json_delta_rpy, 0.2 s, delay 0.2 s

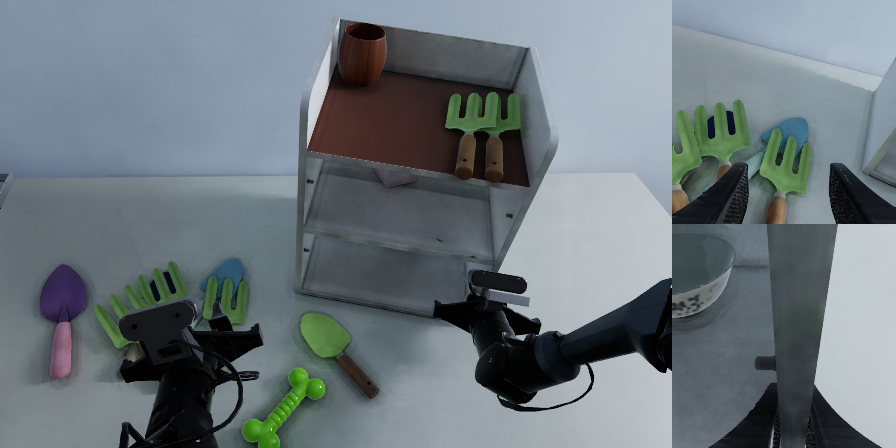R 364 -161 68, 87 -23 -43, -25 -97 1, 11. L 267 282 171, 93 5 -37, 13 -97 21, 46. Camera -111 182 728, 70 -12 -71, -9 -99 8

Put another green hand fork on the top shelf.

{"right": {"grip": 0.00}, "left": {"position": {"x": -1.2, "y": 14.5, "z": -27.9}, "rotation": {"roll": 1.8, "pitch": 4.9, "yaw": 7.6}}}
